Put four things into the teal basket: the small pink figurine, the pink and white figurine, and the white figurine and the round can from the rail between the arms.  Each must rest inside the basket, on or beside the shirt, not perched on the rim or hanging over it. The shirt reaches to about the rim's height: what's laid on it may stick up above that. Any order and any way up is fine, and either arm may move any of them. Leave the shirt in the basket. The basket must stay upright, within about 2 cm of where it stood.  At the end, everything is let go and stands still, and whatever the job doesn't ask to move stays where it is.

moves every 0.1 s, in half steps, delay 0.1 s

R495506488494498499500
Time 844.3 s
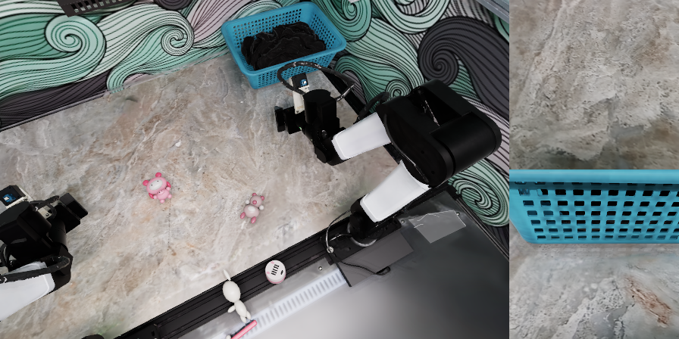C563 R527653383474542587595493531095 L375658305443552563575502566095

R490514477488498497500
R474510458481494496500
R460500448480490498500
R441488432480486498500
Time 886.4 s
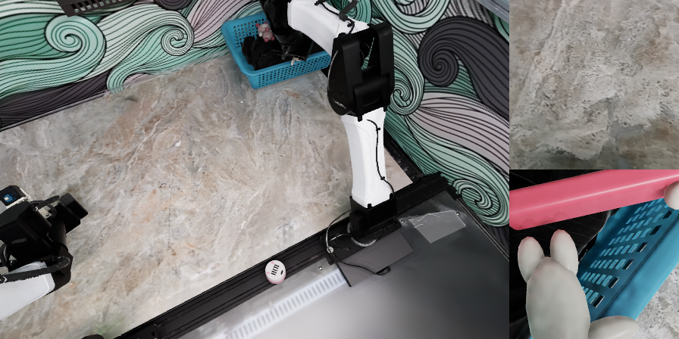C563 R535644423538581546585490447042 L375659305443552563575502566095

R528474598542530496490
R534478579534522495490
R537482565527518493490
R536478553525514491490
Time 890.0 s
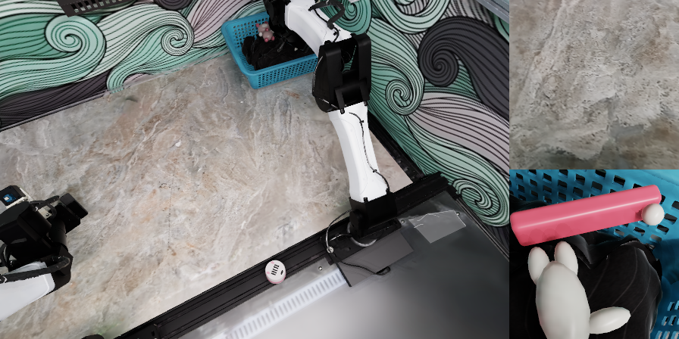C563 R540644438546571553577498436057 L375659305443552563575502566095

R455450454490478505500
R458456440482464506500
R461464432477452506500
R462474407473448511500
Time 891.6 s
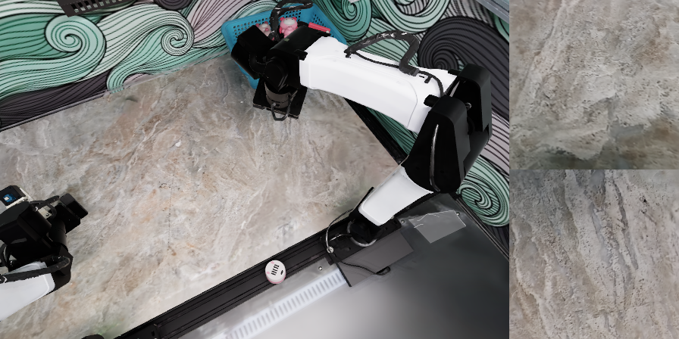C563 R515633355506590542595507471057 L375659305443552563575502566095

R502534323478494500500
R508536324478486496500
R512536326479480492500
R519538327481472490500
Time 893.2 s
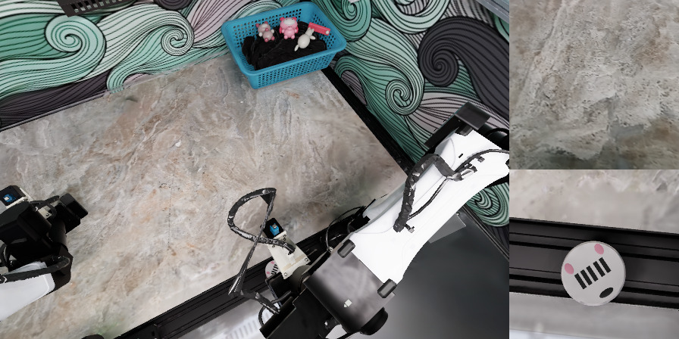C563 R515645265482596521585504553057 L375659305443552563575502566095

R508506497505502489500
R508506497505502489500
R508506499505502489500
R510506501505502489500
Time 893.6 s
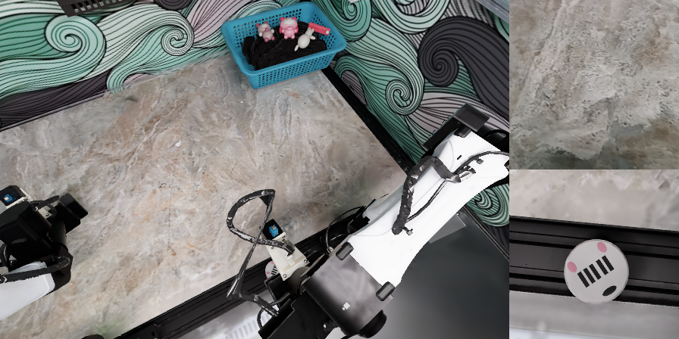C563 R514645265483596522585503552057 L375659305443552563575502566095

R512504503503502492500
R510500503501502494500
R506500503
R502500504
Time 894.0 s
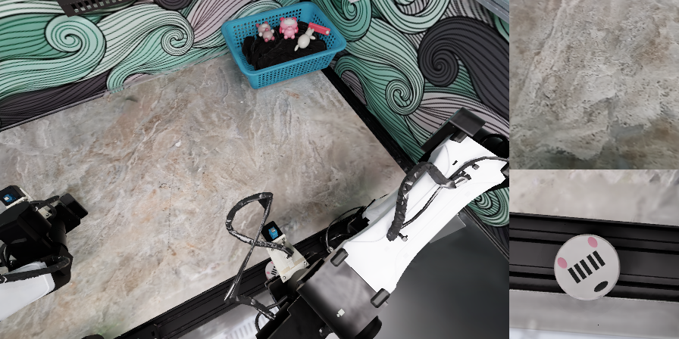C563 R516645265486596523586500552057 L375659305443552563575502566095

hold
hold
hold
hold
R487514495498498504526
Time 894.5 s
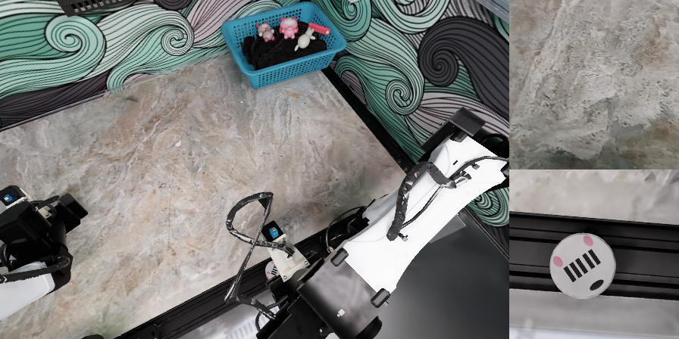C563 R516645265487596523586500552057 L375659305443552563575502566095

R477526492495496507526
R467554493495496509515
R462580502495496509500
R465600512497496506500
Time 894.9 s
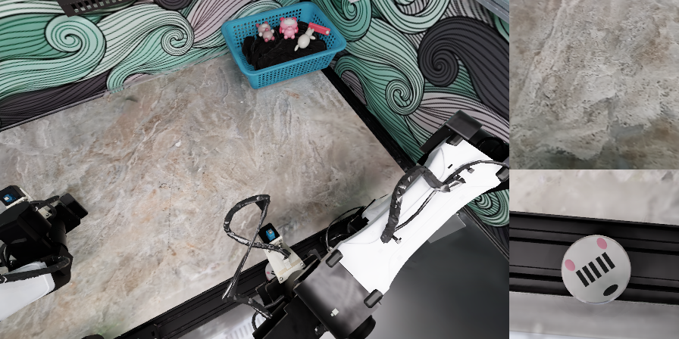C563 R514651265486597522585501552083 L375659305443552563575502566095

R463604516497496508500
R469590513497496508500
R475576513497496506500
R479558510499498506500
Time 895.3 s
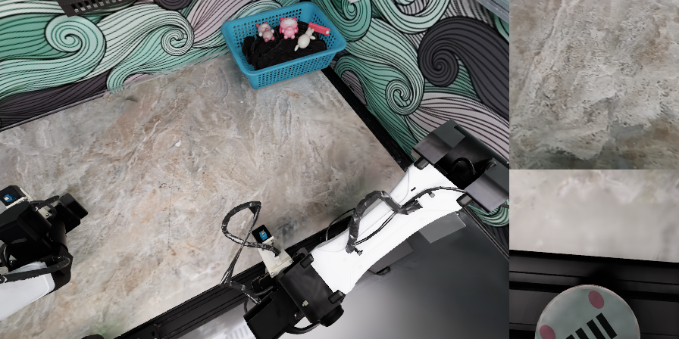C563 R512666269487597523586499552083 L375659305443552563575502566095

R485548512
R491538511500498504500
R497530512502498502500
R497520510
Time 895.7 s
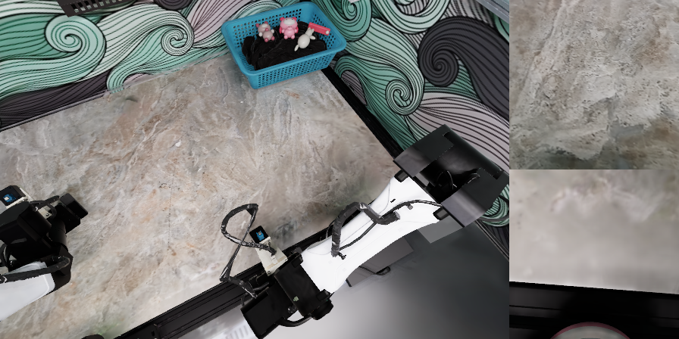C563 R511672270487597523586499552083 L375659305443552563575502566095

R499514508
R499510508
R499510510
R501510510
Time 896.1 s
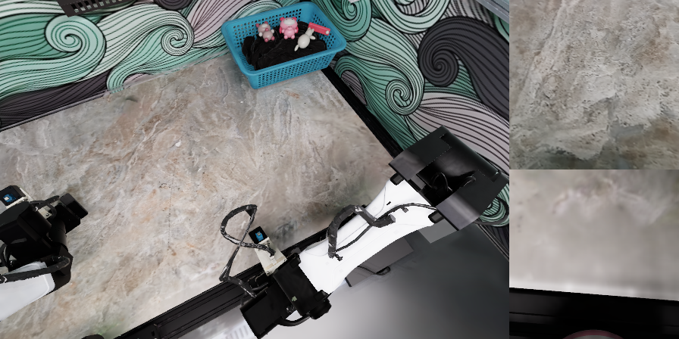C563 R510672270487597523585499552083 L375659305443552563575502566095

R501510510
R501506508
R496502504
R496500504
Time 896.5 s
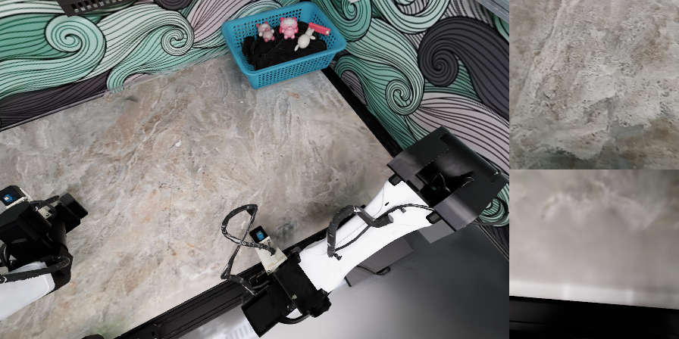C563 R511674271487597523585499552083 L375659305443552563575502566095

R498500504
hold
hold
hold
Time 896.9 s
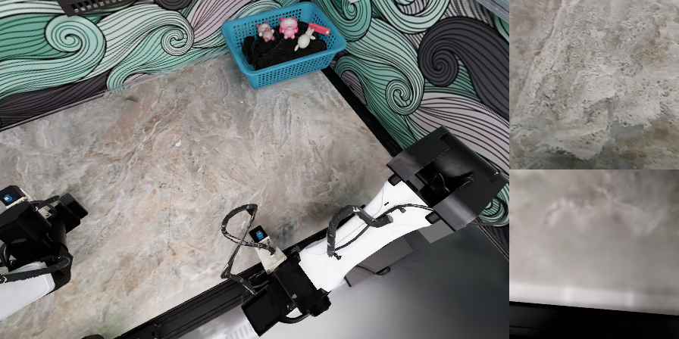C563 R511674271487596523585499552083 L375659305443552563575502566095

hold
R500500500500502500460
R500500500500502500460
R500500500500502500460
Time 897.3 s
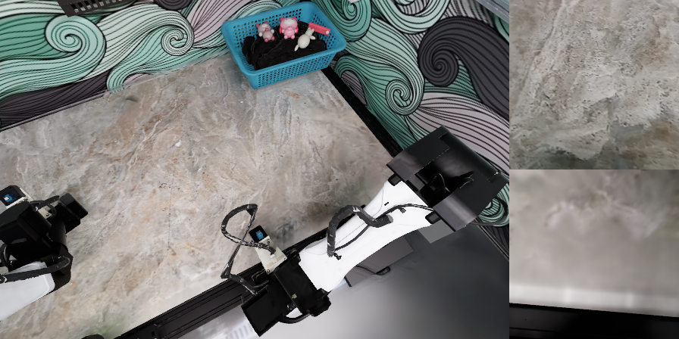C563 R511674271486596524585499552048 L375659305443552563575502566095

R500500500500500500460
R500500500500500500460
R500500500500500500460
hold
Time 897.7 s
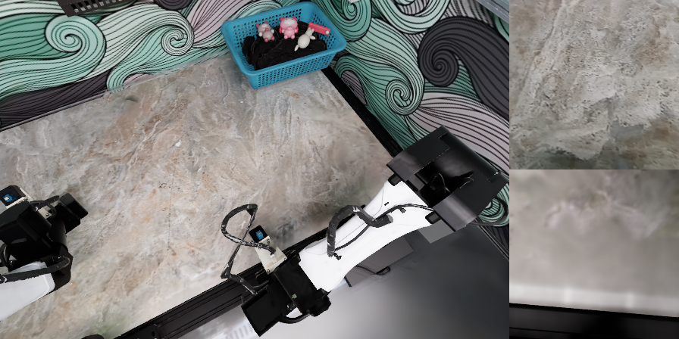C563 R511674271486596524585499552047 L375659305443552563575502566095

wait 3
R504492502500500498490
R508486503502500496490
R513474505503502494490
R515462505503502494490
R512442503502500496490
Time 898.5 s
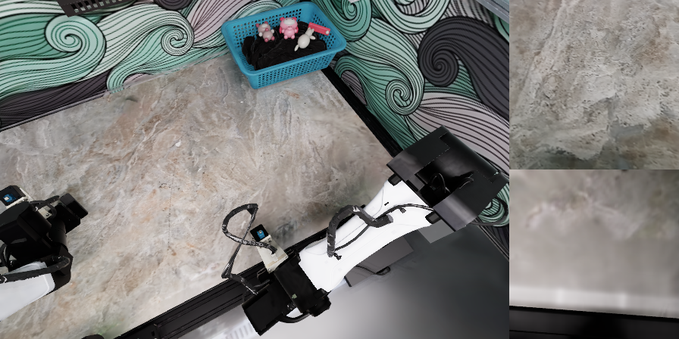C563 R512673273490596526585495552047 L375659305443552563575502566095

R514426501502500496490
R512402515500500496490
R511386529497502494490
R503392572494512497490
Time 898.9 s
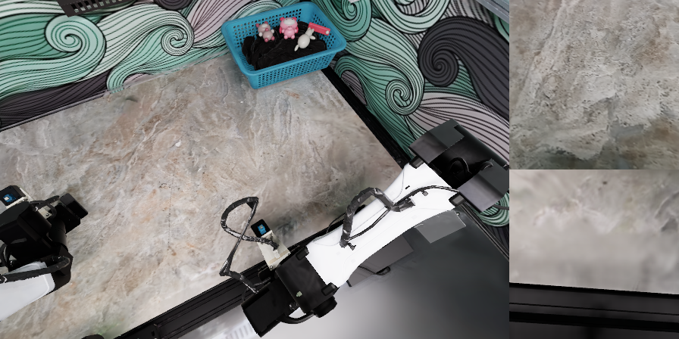C563 R512661274489596525586496551047 L375659305443552563575502566095

R499408607492518497490
R499432631490524497490
R497442631490522497490
R491444628488518501490
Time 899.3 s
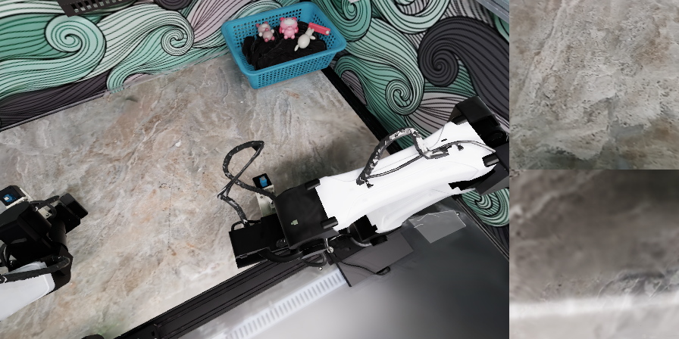C563 R511649296494597525595498532047 L375659305443552563575502566095

R483444626488514505490
R481444633491508509490
R480446637493504511490
R480452643495498513490
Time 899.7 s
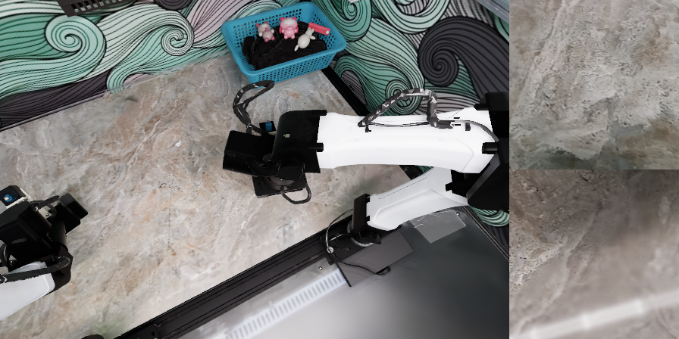C563 R510642321497597524599500514047 L375659305443552563575502566095

R479454647497492514490
R479454651502486516490
R478454657506480518490
R482458661510474519490
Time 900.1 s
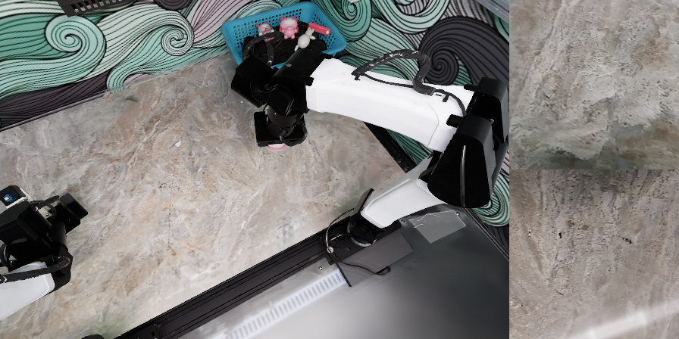C563 R513637347497597523600501509047 L375659305443552563575502566095

R487462666514470519490
R495468667518464518490
R497470669522462518490
R501470671524458516490
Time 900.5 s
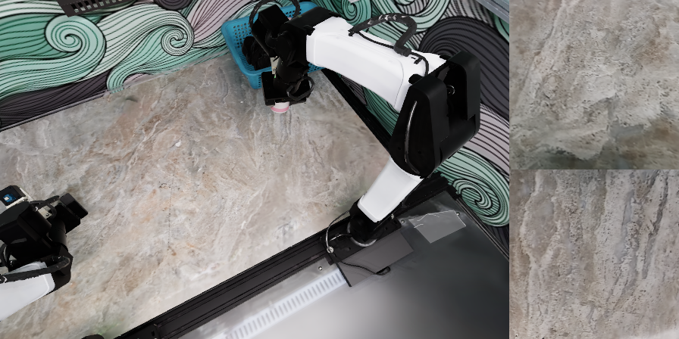C563 R518636373493596526599503515047 L375659305443552563575502566095

R502470673526458513490
R492476676527456513490
R486484674527458511490
R473496666525460510490
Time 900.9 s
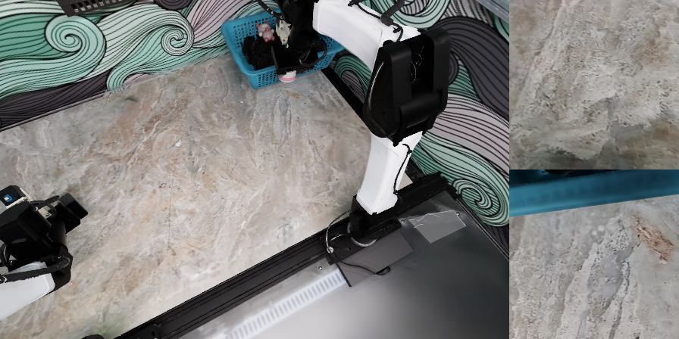C563 R523637400489594531596502528047 L375659305443552563575502566095

R464500658523462510490
R459498635521466510490
R460496617519470510490
R465494588517476510490
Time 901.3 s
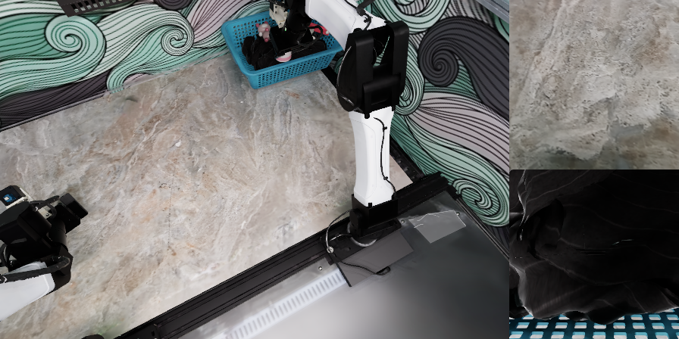C563 R521643423486592536592499540047 L375659305443552563575502566095

R466496576517482512490
R469504555515486513490
R471510547513488513490
R473508533511490513490
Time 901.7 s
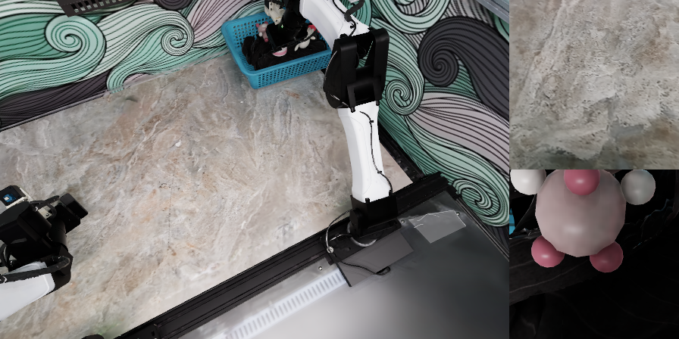C563 R519648431484591538590497544047 L375659305443552563575502566095

R475508527509492511490
R476508519507492511490
R477508514505494510490
R479506512503494510490
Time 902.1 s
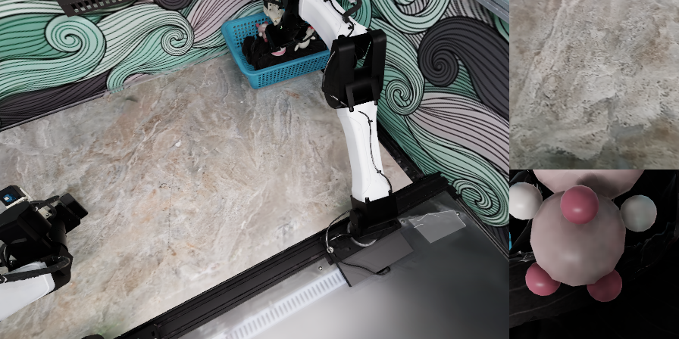C563 R519648434483590541589497545047 L375659305443552563575502566095

R481506508503494510490
R479504508503494510490
R479504508503494510490
R482504506501494508490
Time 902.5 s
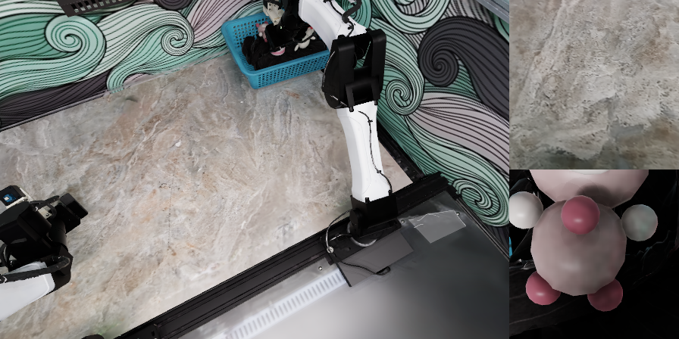C563 R518648434481589542589497545047 L375659305443552563575502566095

R486506503501494506490
R490506501498496504490
R492504499
R496504496
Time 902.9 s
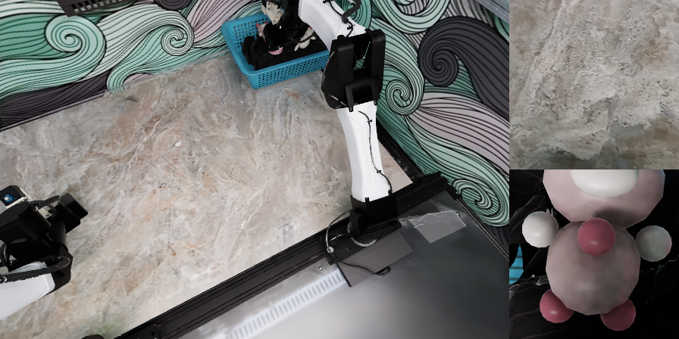C563 R516648435478588542588499547047 L375659305443552563575502566095

R498504496
R500502496
R500502496
R502502496
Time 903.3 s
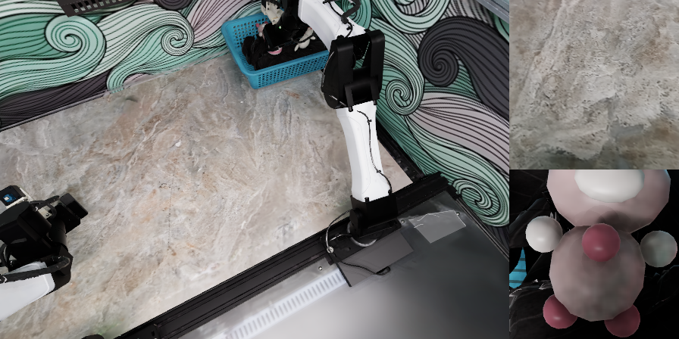C563 R516648435477588542588500547047 L375659305443552563575502566094

R502502496
R502502496
R502502496
R504502496
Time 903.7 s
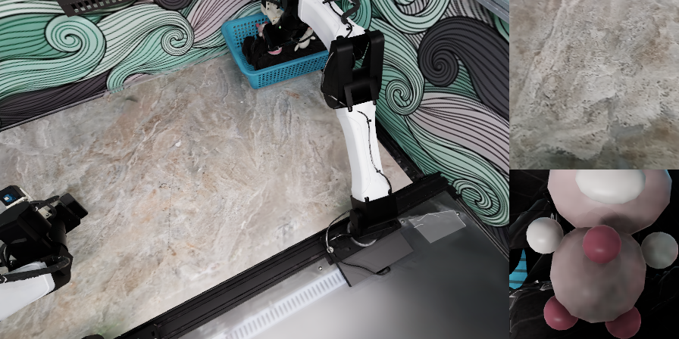C563 R516648435477588542588500547047 L375659305443552563575502566094

R504502496
R502502496
R502502496
R502502496
R504502496
R502502498
R502500498500500500516
R502500498500500500516
R502500498500500500515
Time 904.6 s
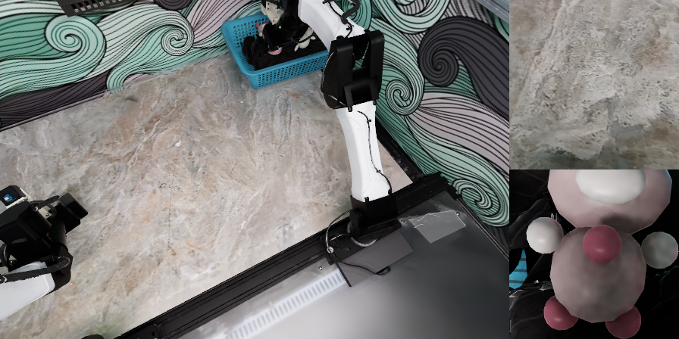C563 R516650434478589539588501547062 L375659305443552563575502566094

R499490508
R499490508
R499490508
R500480502
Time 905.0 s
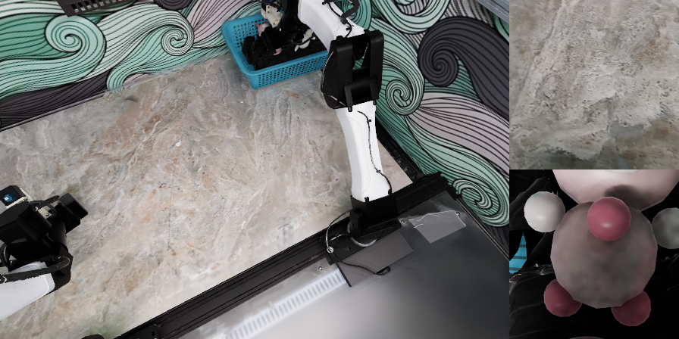C563 R516650434478589539588501547062 L375659305443552563575502566094

R502472498504500500500
R507454493506502501500
R511436491508504501500
R517416488515508505500
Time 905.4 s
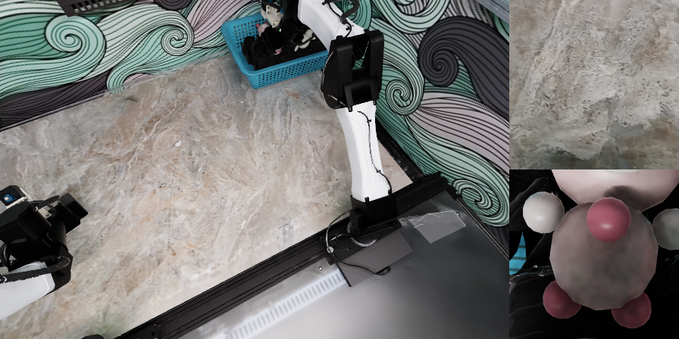C563 R517650433478589539588501547062 L375659305443552563575502566094

R523400490521510506500
R533388493529518509500
R539376506541524512500
R551376505548530513500
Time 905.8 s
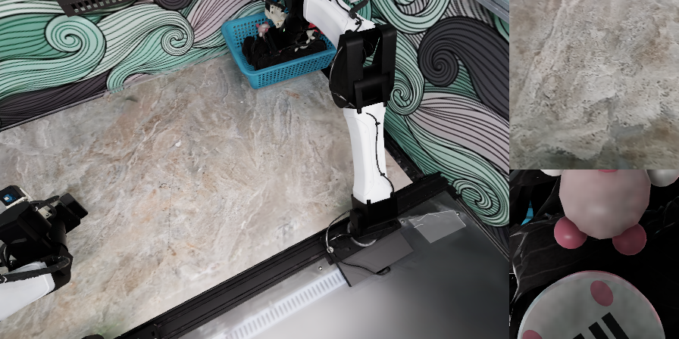C563 R520645427479589541590502543062 L375659305443552563575502566094

R557378502552532515500
R558386498552532515500
R558390496550532513500
R546402499541526510500
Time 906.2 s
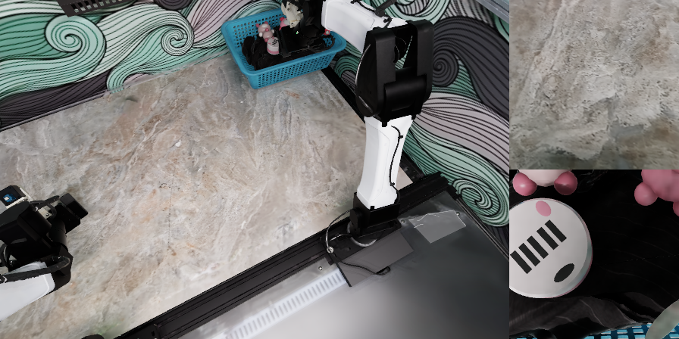C563 R529638420482583553595501531062 L375659305443552563575502566094

R536414502535520508500
R523428512529514505500
R516438516524510504500
R510442523522508504500
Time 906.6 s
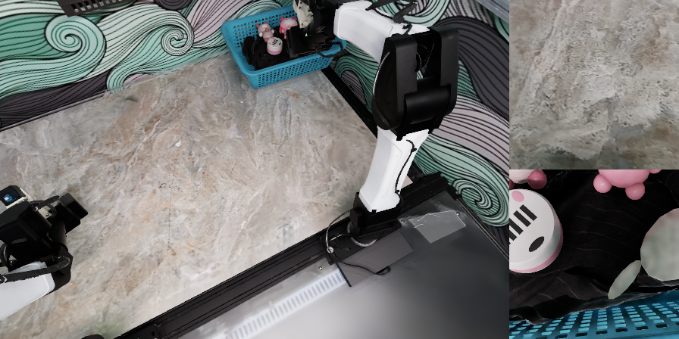C563 R532634417483579559596501526062 L375659305443552563575502566094

R510442523522506504500
R510442521521506504500
R510442519521506504500
R508446517518506502500
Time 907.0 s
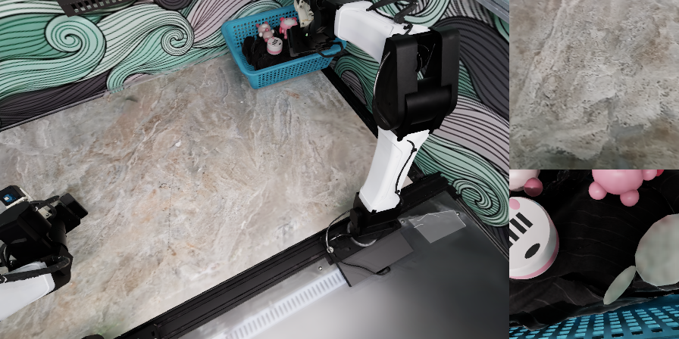C563 R533632418483577561597501525062 L375659305443552563575502566094

R503458514514504503500
R501478510508502501500
R501492506
R500498504
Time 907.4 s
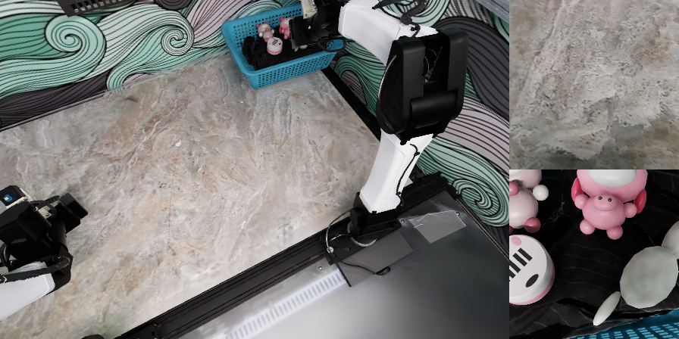C563 R533627420484573566597500524062 L375659305443552563575502566094

hold
hold
hold
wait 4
R498504500
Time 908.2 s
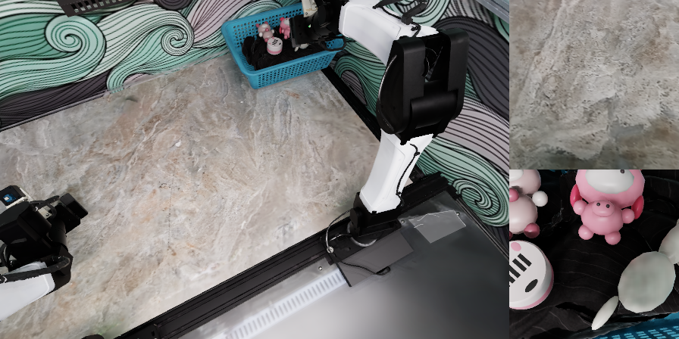C563 R534626420484572567597500523062 L375659305443552563575502566094

R498504500
R500504500
R500506498
R500508498
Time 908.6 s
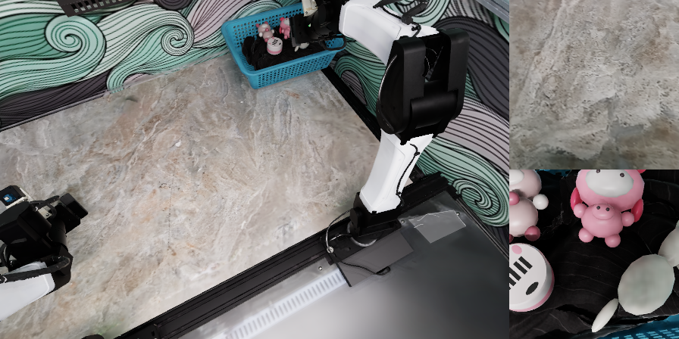C563 R534626420484572567597500523062 L375659305443552563575502566094

done
